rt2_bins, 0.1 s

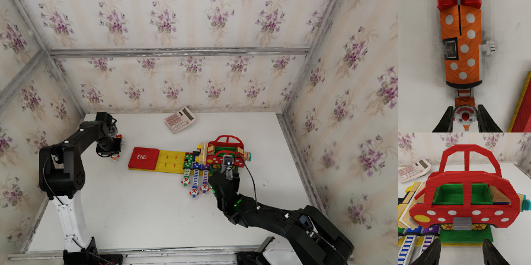R 314 -178 117, 92 -10 -38, -11 -99 0, 52. L 460 328 37, 23 2 -97, 5 -100 -1, 29. Camera -126 -59 878, 65 -2 -76, -2 -100 1

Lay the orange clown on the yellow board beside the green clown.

0 128 128 127 127 128 128 114 124 117 129 128 128 126 255
